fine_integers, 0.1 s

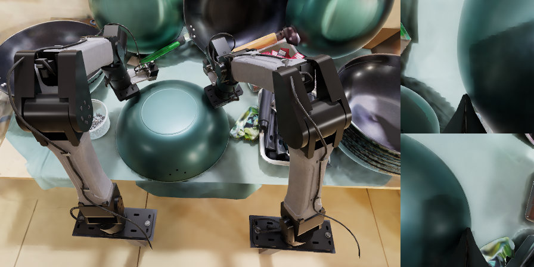R 391 -35 43, 30 9 -95, 49 -87 7, 0. L 387 261 55, 22 3 -97, -81 -55 -20, 0. Camera -123 -7 711, 50 4 -86, 6 -100 -1
39080,-3456,4319,-29878,-8028,-5015,0,38704,26054,5529,-26450,14086,-2722,0

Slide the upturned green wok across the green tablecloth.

34979,-1550,4218,-29196,-8119,-4318,0,34156,24716,5036,-27160,14935,-2480,0
